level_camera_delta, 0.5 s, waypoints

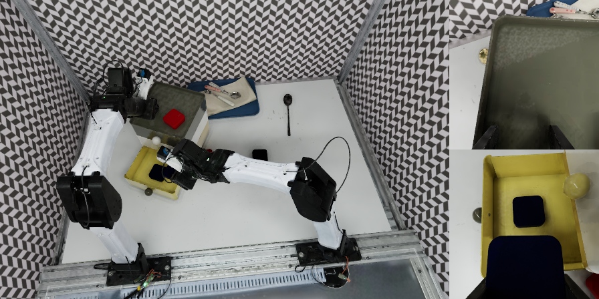R -167 818 377, -59 76 25, 38 -1 92, 57. L -264 720 578, 16 78 60, 96 1 -26, 43. Camera 942, -1 87 49, 100 2 0

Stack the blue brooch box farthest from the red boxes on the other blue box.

R455520527500493501459 L499529494490501501501
